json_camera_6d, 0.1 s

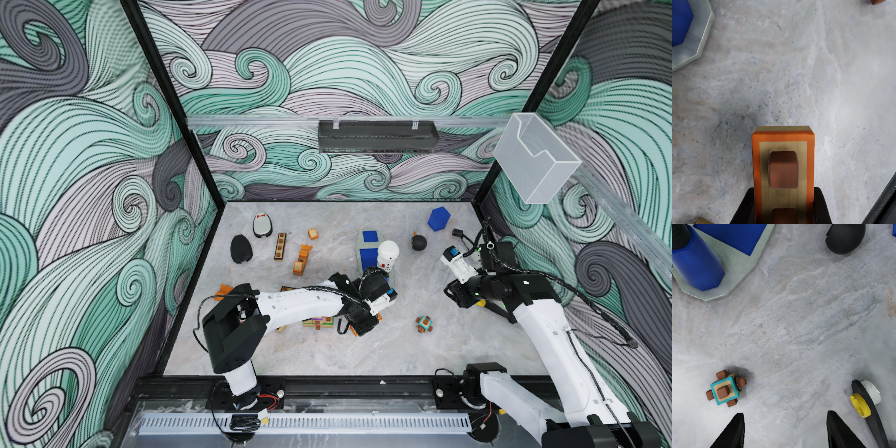R 332 177 765, -17 22 96, 87 -42 25, 48. L 88 290 799, 28 55 79, 51 61 -61, 31. Camera 869, 0 -66 -75
{"right": {"position": [0.332, 0.177, 0.765], "rotation": [-0.461, -0.880, 0.116, 0.871, -0.423, 0.249], "gripper": 0.048}, "left": {"position": [0.088, 0.290, 0.799], "rotation": [0.814, -0.570, 0.112, 0.510, 0.609, -0.607], "gripper": 0.031}}

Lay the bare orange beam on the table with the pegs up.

{"right": {"position": [0.351, 0.181, 0.764], "rotation": [-0.352, -0.898, 0.264, 0.930, -0.303, 0.207], "gripper": 0.048}, "left": {"position": [0.083, 0.303, 0.820], "rotation": [0.836, -0.533, 0.129, 0.503, 0.650, -0.570], "gripper": 0.000}}
